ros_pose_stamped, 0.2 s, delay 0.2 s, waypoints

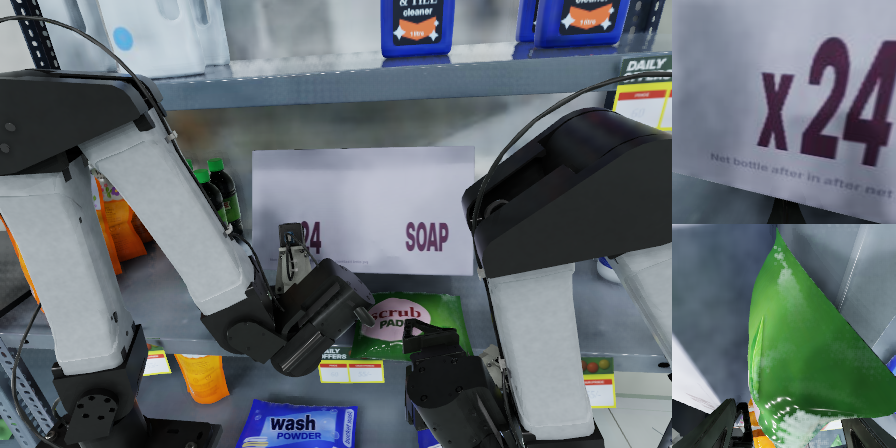R 163 -31 20, 94 31 -16, -15 -5 -99, 75. L 236 143 83, 97 21 -15, 22 -98 -1, 0. Camera -249 1 419, 89 14 -44, 13 -99 -6
right_pose: {position: {x: 0.1629, y: -0.0307, z: 0.0199}, orientation: {x: -0.615, y: 0.449, z: -0.380, w: 0.525}}
right_gripper: {position: 0.0748}
left_pose: {position: {x: 0.2358, y: 0.1430, z: 0.0831}, orientation: {x: -0.754, y: -0.080, z: -0.648, w: 0.073}}
left_gripper: {position: 0.0000}

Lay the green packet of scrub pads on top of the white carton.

right_pose: {position: {x: 0.1629, y: -0.0310, z: 0.0203}, orientation: {x: -0.614, y: 0.450, z: -0.381, w: 0.524}}
right_gripper: {position: 0.0118}
left_pose: {position: {x: 0.2358, y: 0.1430, z: 0.0831}, orientation: {x: -0.750, y: -0.079, z: -0.653, w: 0.074}}
